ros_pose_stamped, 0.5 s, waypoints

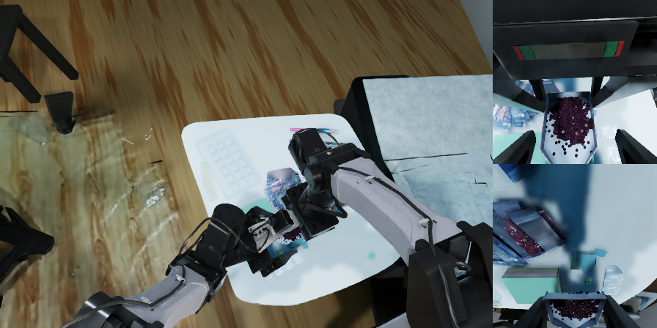R 270 -151 73, -5 17 -99, -97 -25 0, 54. L 254 -110 72, 17 -84 -51, -98 -19 -1, 80. Camera 69 11 816, 44 -10 -89, -22 -98 0
right_pose: {position: {x: 0.2703, y: -0.1512, z: 0.0727}, orientation: {x: -0.787, y: 0.611, z: 0.070, w: 0.051}}
right_gripper: {position: 0.0537}
left_pose: {position: {x: 0.2544, y: -0.1096, z: 0.0718}, orientation: {x: 0.670, y: -0.553, z: 0.384, w: 0.313}}
left_gripper: {position: 0.0797}

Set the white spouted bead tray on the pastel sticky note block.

right_gripper: {position: 0.0504}
left_pose: {position: {x: 0.2615, y: -0.1161, z: 0.0701}, orientation: {x: 0.683, y: -0.539, z: 0.384, w: 0.309}}
left_gripper: {position: 0.0748}
